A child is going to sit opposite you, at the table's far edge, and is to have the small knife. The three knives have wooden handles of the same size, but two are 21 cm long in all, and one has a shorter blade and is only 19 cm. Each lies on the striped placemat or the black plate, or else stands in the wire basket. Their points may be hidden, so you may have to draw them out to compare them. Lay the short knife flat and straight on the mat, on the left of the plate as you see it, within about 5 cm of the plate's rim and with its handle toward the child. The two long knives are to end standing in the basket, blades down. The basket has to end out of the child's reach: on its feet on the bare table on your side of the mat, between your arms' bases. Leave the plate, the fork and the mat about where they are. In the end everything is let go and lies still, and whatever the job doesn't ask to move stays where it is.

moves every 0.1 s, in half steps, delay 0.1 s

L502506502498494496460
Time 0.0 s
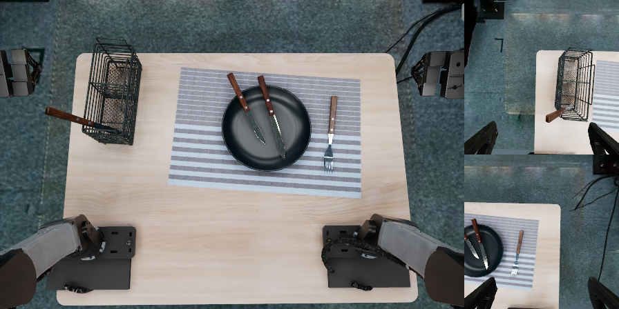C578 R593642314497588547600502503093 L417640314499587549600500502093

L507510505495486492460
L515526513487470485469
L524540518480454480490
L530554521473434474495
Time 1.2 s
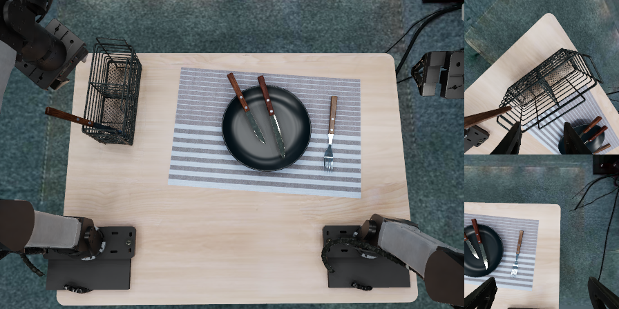C578 R593642314497588547600502503093 L435663324500599515559488580044

L542556500471402493500
L530538497477420494500
L522526494483438496500
L511512487488460497500
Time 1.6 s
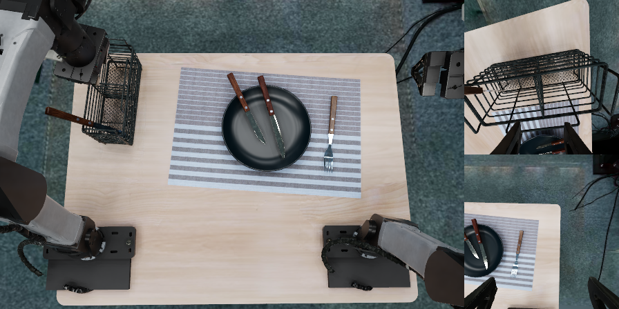C578 R593642314497588547600502503093 L442673326500600503521497598044

L505502485490476499500
L503502486490488501500
L501502486490494501500
L500502484490496501500
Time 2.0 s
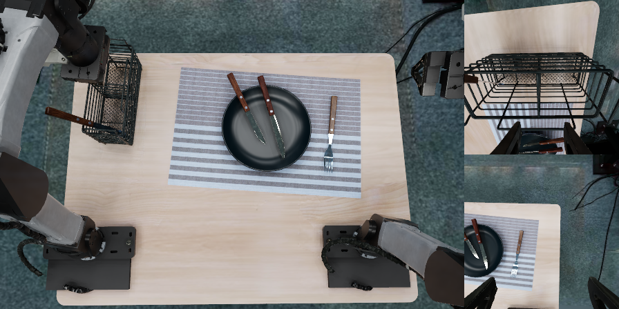C578 R593642314497588547600502503093 L442674326501600502509498600044

L500502484490498501500
L500502484492498501500
L501500486494500501500
L499500490
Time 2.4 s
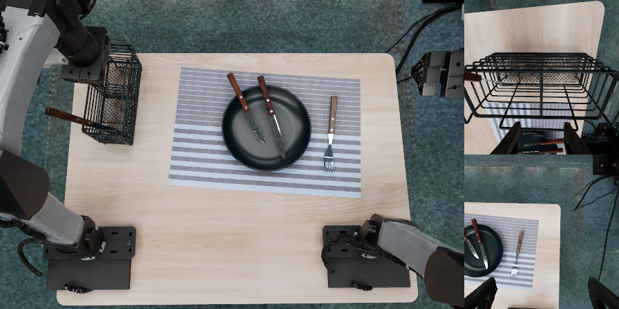C578 R593642314497588547600502503093 L443674325501600500508500600044

L499500494
hold
hold
hold
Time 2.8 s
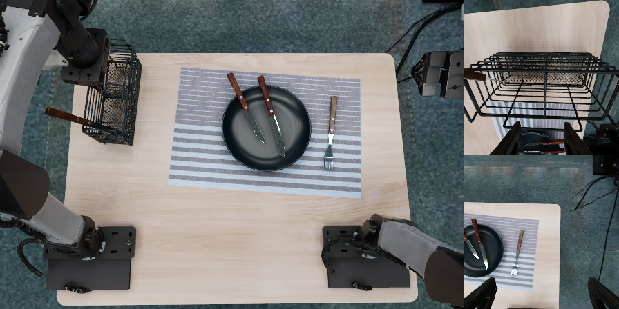C578 R593642314497588547600502503093 L443674324501600498507502600044

hold
L498508500
L498518502
L496538502500502500500
L495554507502504500500
L495560511504504500500
L497556514508506499500
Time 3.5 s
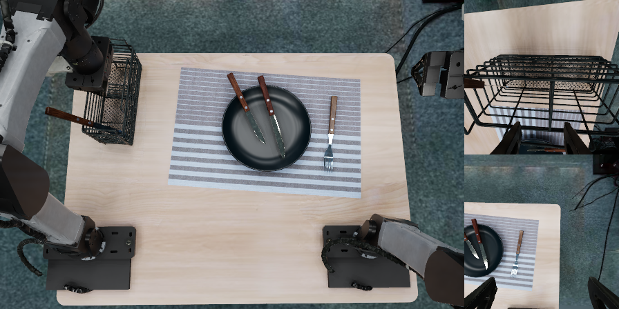C578 R593642314497588547600502503093 L442680323500600494508506600044

L500546518510504499500
L500540518510504499500
L500526518510502499500
L500516516510502499500
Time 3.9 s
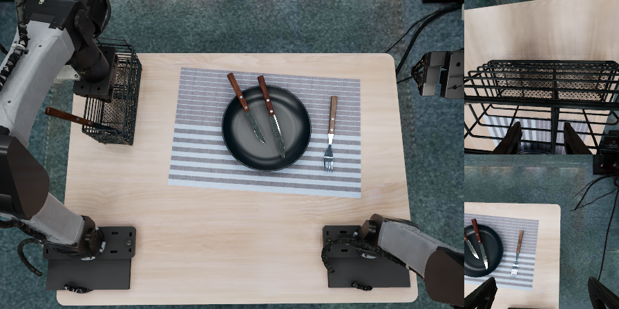C578 R593642314497588547600502503093 L442688323500600494509506599044

L497508514508502499494
L497504510506502499494
L497504508506502499491
L497504506504502500494
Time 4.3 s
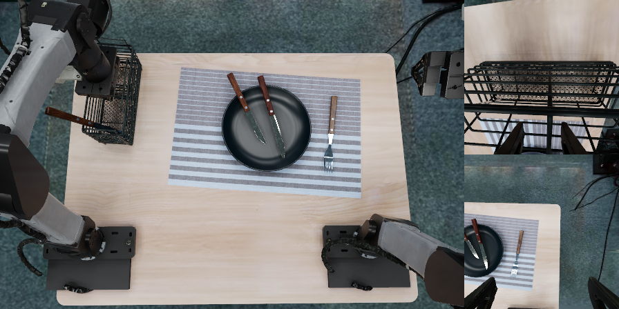C578 R593642314497588547600502503093 L442689324500600496509504599038

L496504504504502500492
L496502504504502500494
L496500504504500500491
L496498502504500500494
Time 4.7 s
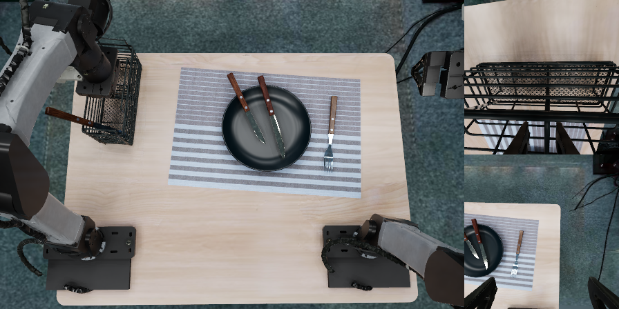C578 R593642314497588547600502503093 L442691324501600497510503599027

L498496502502500500474
L500496500502500500476
L500494500502500500492
L501500492
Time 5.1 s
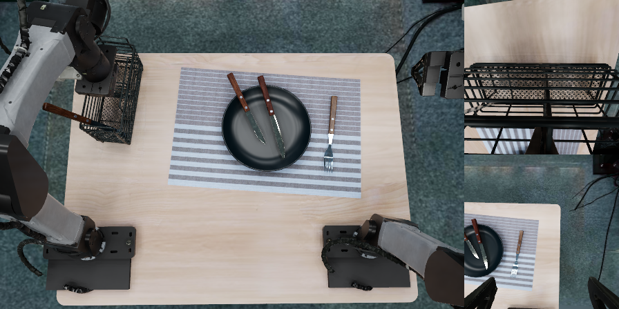C578 R593642314497588547600502503093 L442690325501600499511500599003

L499500492
L499500494
L499492494
L499484494
L499464494
L499446494
L502442500
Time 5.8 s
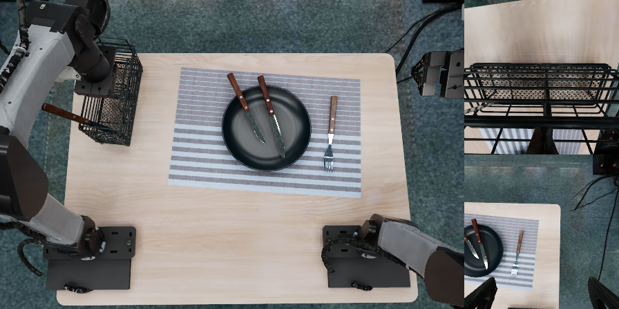C578 R593642314497588547600502503093 L442689324501600498511502599002

L502448504
L502466502
L502478500
L502484504
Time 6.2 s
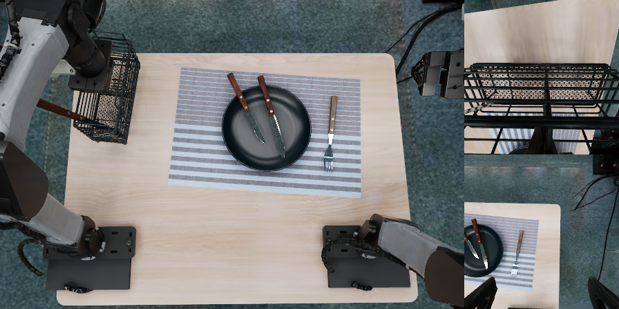C578 R593642314497588547600502503093 L442684324500600497511503599002

L503484506
L503484510
L503484510
L503486510
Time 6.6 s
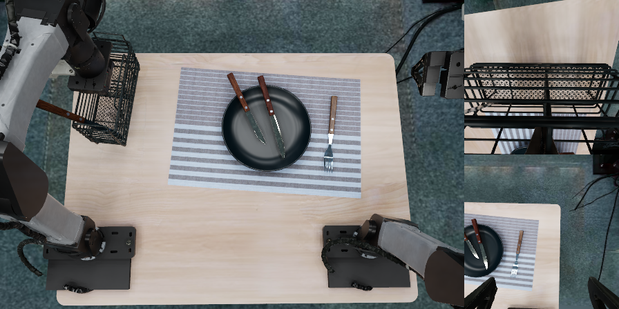C578 R593642314497588547600502503093 L442683324500600496511503599002

L503492506
L500496502
hold
hold
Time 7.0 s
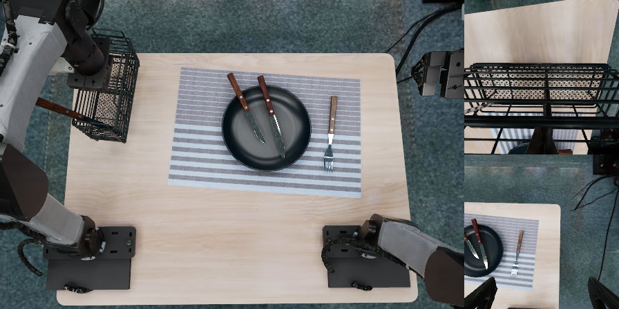C578 R593642314497588547600502503093 L442682324501600498511502599002

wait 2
L508498495500502500498
L513498491500504500498
L526498475500510500498
L539498462500516500498
L557502440500522500498
L568506429498528502498
L576508416498532502498
